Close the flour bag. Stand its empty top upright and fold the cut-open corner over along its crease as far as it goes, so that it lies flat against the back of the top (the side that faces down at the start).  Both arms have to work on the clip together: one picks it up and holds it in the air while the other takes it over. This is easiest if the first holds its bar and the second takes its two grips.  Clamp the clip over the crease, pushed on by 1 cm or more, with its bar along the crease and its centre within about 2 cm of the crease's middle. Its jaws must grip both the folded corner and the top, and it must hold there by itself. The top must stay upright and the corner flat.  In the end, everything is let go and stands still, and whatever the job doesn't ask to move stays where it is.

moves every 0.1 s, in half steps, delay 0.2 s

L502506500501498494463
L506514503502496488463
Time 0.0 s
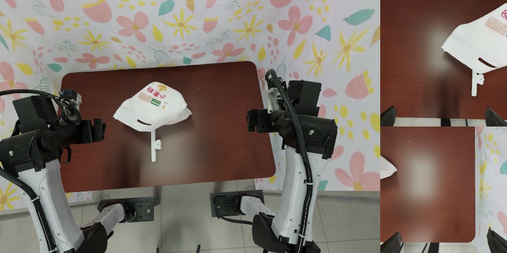C573 R557651304497589546600500507092 L421651297499589546600498504092

L511530506506494473482
L519536509512490457500
L531546508516488442500
L543548510520486430500
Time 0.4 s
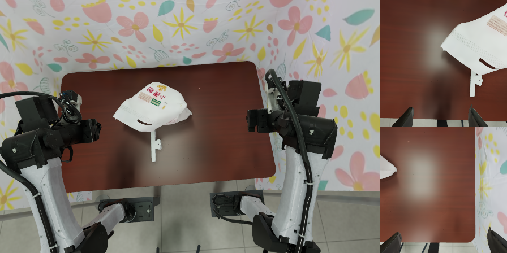C573 R557651304497589546600500507092 L420656298504589545599492508055

L549550511521486422500
L553550512522486416500
L555548512522486414500
L557544510523486412500
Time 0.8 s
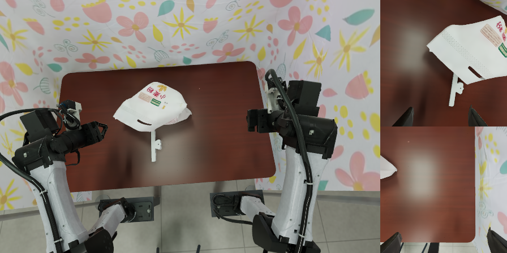C573 R557651304497589546600500507092 L422668300524581554590461517055

L555540508521486412500
L556540506519486410500
L554540504517486409500
L553540499513488407500
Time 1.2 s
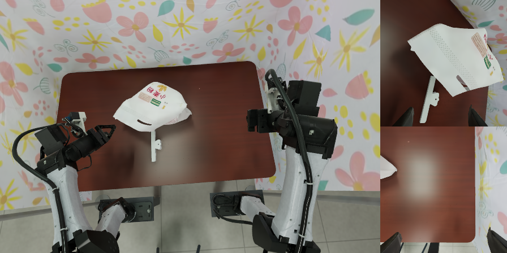C573 R557651304497589546600500507092 L427681304545559567567428519055

L548534493507490410500
L544536486496494413500
L537534483484498425500
L533534482477502436500
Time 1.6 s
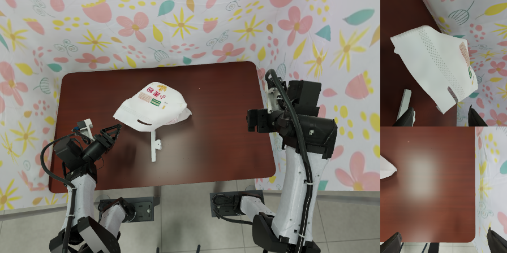C573 R557651304497589546600500507092 L432688308554527580538408506055

L522516487482502457500
L516508490486504472500
L513502492492506485500
L513498494499506492500
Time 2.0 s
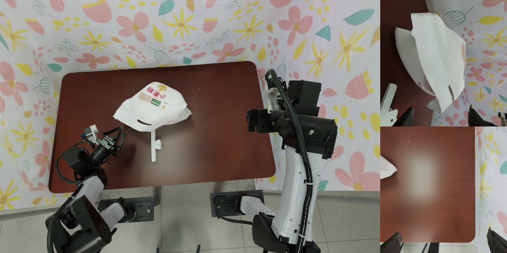C573 R557651304497589546600500507092 L434693307556516581510401513055

L511496493501506496500
L511498493501506496500
L511498493500506498500
L509498495
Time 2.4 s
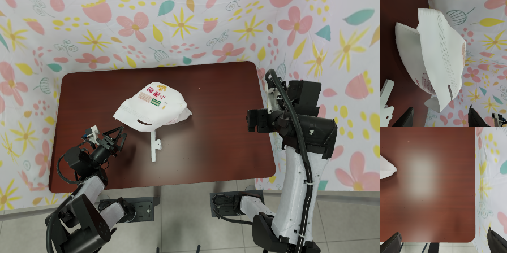C573 R557651304497589546600500507092 L435693306557515581507401514055

L504498499
hold
hold
hold
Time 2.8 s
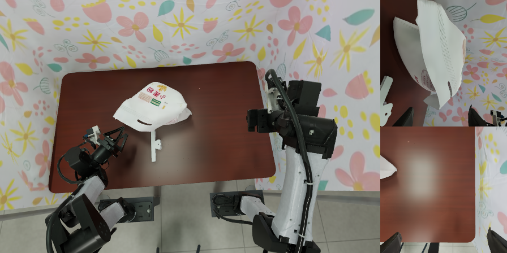C573 R557651304497589546600500507092 L435693306559515579506401514055

L505502511
L509504521
L512508542
L512512558496494499500
L505502563496492499500
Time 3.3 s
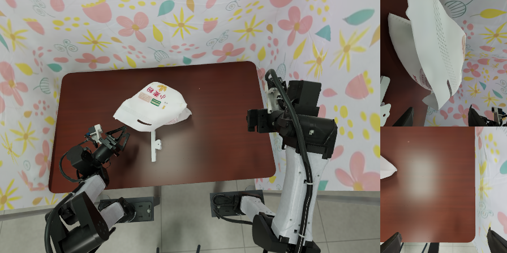C573 R557651304497589546600500507092 L439693307562514577508401512055

L497486564500490500500
L487460549501488504500
L483444534499488504500
L478422527501490510500
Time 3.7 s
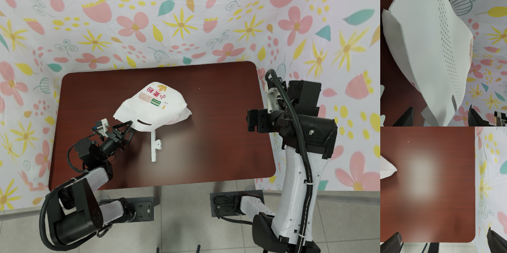C573 R557651304497589546600500507092 L442695314563517576506402517055

L476402527504494517500
L477398533500496526500
L478396539497496534500
L482392552496498542500
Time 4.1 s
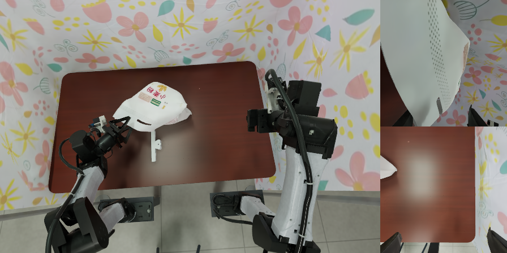C573 R557651304497589546600500507092 L441687315562528574505405532055

L487392561495500548500
L494396572495502550500
L491420577487500549500
L492442584481498548500
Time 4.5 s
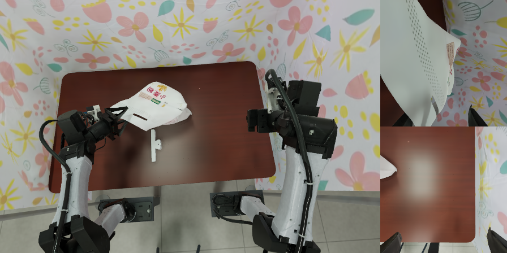C573 R557651304497589546600500507092 L442672320558547566520413545055

L492448588479498548500
L493458588482496544500
L493464588484496540500
L493472580492494531500
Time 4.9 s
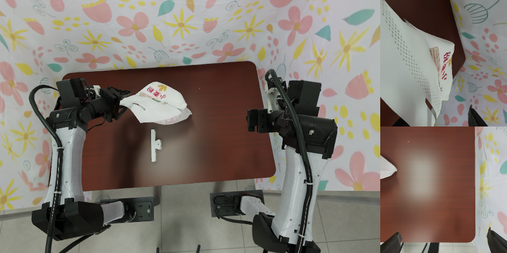C573 R557651304497589546600500507092 L445665329551567554535426558055

L493478576501494524500
L492484559504494517500
L491488551504494513500
L490490539503494508500
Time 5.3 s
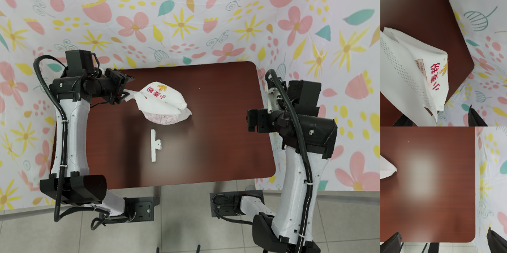C573 R557651304497589546600500507092 L447662340543577547544436563055

L489492533503492507500
L489494523503492507500
L487494518503494507500
L488494516503494507500
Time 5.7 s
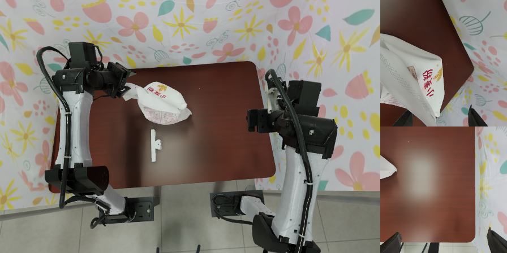C573 R557651304497589546600500507092 L448661345542578547546437563055

L488494514503494505500
L488496514503494505500
L488496512503494505500
L490496513501496504500
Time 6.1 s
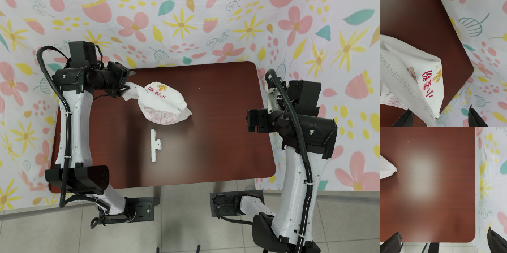C573 R557651304497589546600500507092 L448661345541578548546437563055

L493498509
L495500505
hold
hold
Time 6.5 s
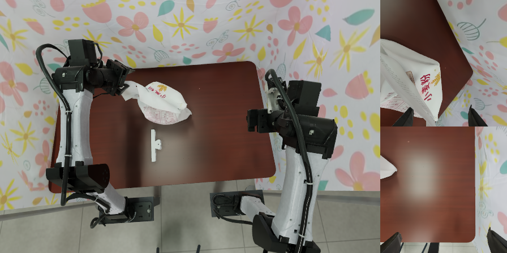C573 R557651304497589546600500507092 L447660347538578549546437563055

hold
hold
R500500500500500500467 L491494491
R500500500500500500467 L480488481
